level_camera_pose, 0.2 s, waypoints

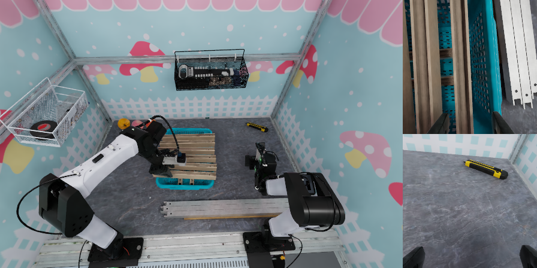R 301 714 479, 13 38 92, 99 -16 -7, 94. L -127 628 334, 43 90 -6, -9 -2 -100, 43. Camera 795, 0 76 66, 100 -1 0
R575679370513538592599484493094 L468657334543590494491498400043

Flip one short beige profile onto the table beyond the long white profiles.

L473664335542591497495499400042
